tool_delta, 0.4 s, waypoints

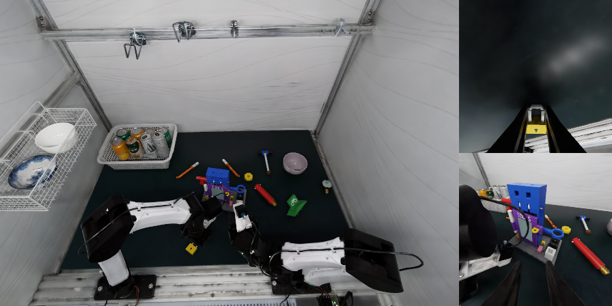R 17 751 344, -33 26 91, 94 0 35, 35. L -130 865 287, -4 100 -7, 82 -1 -57, 24. Camera 879, 0 76 65, 100 1 0

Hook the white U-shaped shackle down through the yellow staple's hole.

R511490514505505506483 L496498486501500502495
